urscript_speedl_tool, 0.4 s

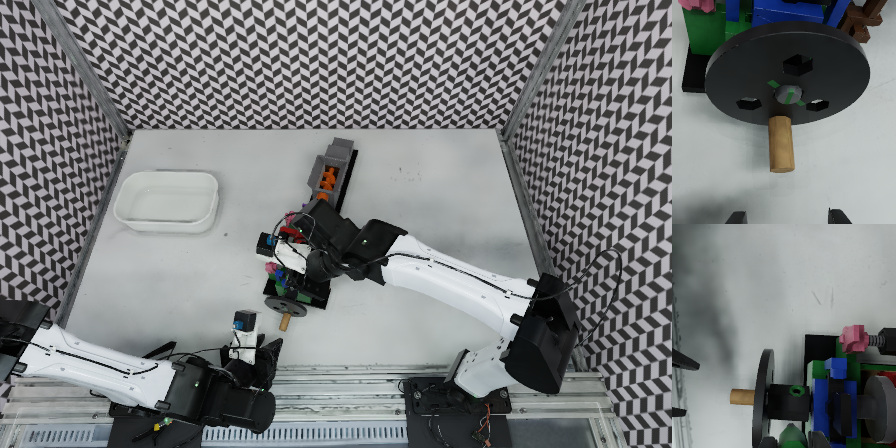R -78 699 305, -60 80 10, 18 1 98, 12. L -126 800 209, 39 56 73, 92 -23 -31, 36. Camera 880, 1 85 52, 100 -1 0

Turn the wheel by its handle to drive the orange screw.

speedl(in_tool([-0.007, -0.002, 0.011, 0.01, -0.01, 0.00]), a=5) # right
rq_move(255) # right
speedl(in_tool([-0.021, -0.004, 0.021, 0.04, -0.01, -0.04]), a=5) # left
rq_move(167) # left
